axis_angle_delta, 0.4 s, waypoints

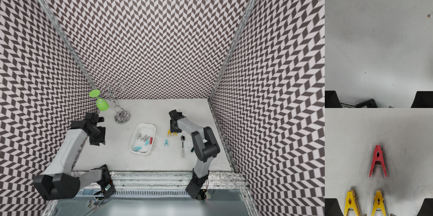R 330 -177 34, 37 1 -93, 0 -100 -1, 35. L 181 326 161, 20 10 -97, 20 -98 -6, 33. Camera -113 -88 881, 64 2 -77, 0 -100 -2

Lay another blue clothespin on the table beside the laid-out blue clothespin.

right position: -1.0 -2.1 5.6; rotation: 0.78 -0.62 0.03 2.2; gripper: 3.5
left position: 0.7 -3.5 -0.5; rotation: 0.01 0.24 -0.97 14.2; gripper: 3.3
